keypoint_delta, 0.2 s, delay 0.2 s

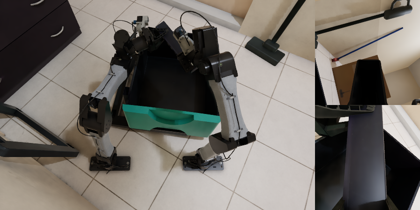R 104 574 519, -27 63 73, 81 -26 52, 43. L 33 559 621, 92 -19 34, -10 -96 -26, 22. Camera 994, 0 89 46, 100 0 0

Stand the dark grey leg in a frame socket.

R500499500483506489517495511 L498500501502521506498479494
